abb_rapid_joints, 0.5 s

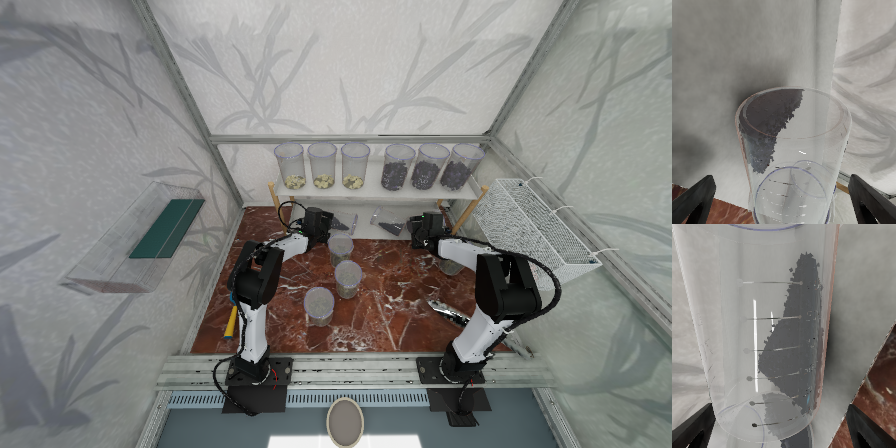R joints 3 107 64 4 5 83, 505 -291 95, 78 -4 -63, -63 -13 -77, 93. L joints -20 119 77 9 7 -91, 530 86 103, 74 -40 -54, 52 -16 84, 93. Camera -53 61 802, 64 0 -77, -1 -100 0
T_ROB_R: MoveAbsJ [2.9,106.7,63.8,4.2,5.2,83.4], vmax, fine, tool0;
T_ROB_R: g_MoveTo 92.7;
T_ROB_L: MoveAbsJ [-20.5,118.5,76.5,9.4,6.9,-91.4], vmax, fine, tool0;
T_ROB_L: g_MoveTo 93.0;

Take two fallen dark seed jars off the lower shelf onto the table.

T_ROB_R: MoveAbsJ [-0.1,110.5,67.4,6.4,2.1,81.1], vmax, fine, tool0;
T_ROB_R: g_MoveTo 93.6;
T_ROB_L: MoveAbsJ [-21.8,123.7,81.9,10.3,4.7,-92.7], vmax, fine, tool0;
T_ROB_L: g_MoveTo 93.6;
